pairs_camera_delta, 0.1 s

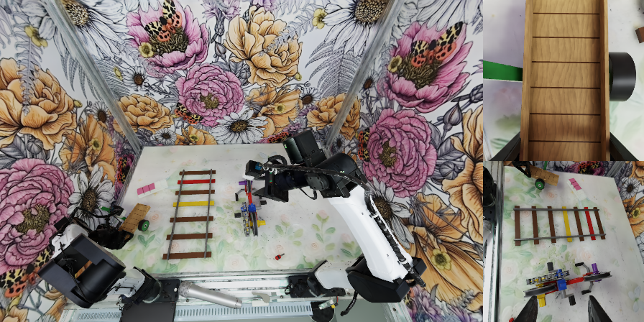R 46 75 581, -69 27 67, 9 -89 45, 45. L -482 300 805, 21 23 95, 95 17 -25, 66. Camera 885, 0 -63 -77

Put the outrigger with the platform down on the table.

R: position x=+0 y=+0 z=+0 grip=+1 | L: position x=+30 y=+5 z=-5 rotation rx=+0.2 ry=+7.5 rz=-4.7 grip=-41
